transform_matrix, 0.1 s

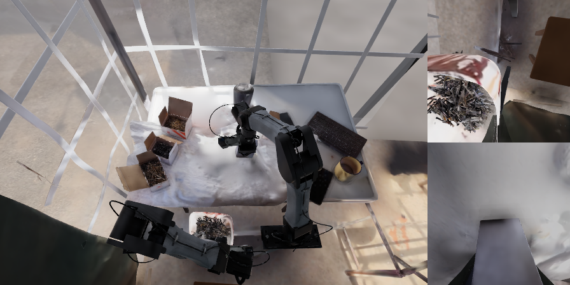R 350 -112 38, 0 0 -100, 100 0 0, 44. L -38 11 -7, 19 -6 -98, -98 -7 -18, 3. Camera -105 26 906, 50 -1 -87, -3 -100 -1
right matrix: -0.002 1.000 -0.004 0.350 1.000 0.002 -0.004 -0.112 -0.004 -0.004 -1.000 0.038; gripper: 0.044
left matrix: 0.055 -0.981 0.188 -0.038 -0.996 -0.067 -0.058 0.011 0.070 -0.184 -0.980 -0.007; gripper: 0.003

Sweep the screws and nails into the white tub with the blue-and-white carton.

right matrix: -0.002 1.000 -0.021 0.343 1.000 0.002 -0.014 -0.116 -0.014 -0.021 -1.000 0.029; gripper: 0.075
left matrix: 0.081 -0.980 0.180 -0.043 -0.988 -0.103 -0.115 0.000 0.131 -0.168 -0.977 0.043; gripper: 0.000
